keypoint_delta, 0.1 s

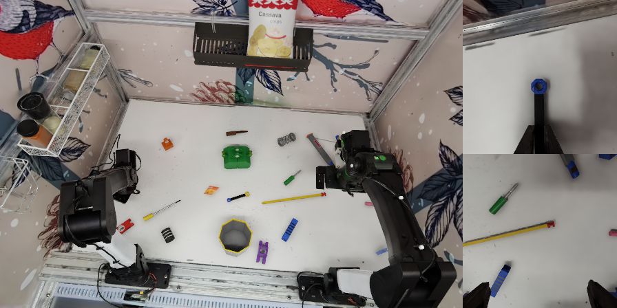R 330 741 353, 2 96 26, 100 0 -8, 89. L -408 920 397, -48 87 14, 27 0 96, 8. Camera 935, 1 85 53, 100 -1 0

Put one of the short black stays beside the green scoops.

R500500500500500500500499500 L503473499498500492502500508
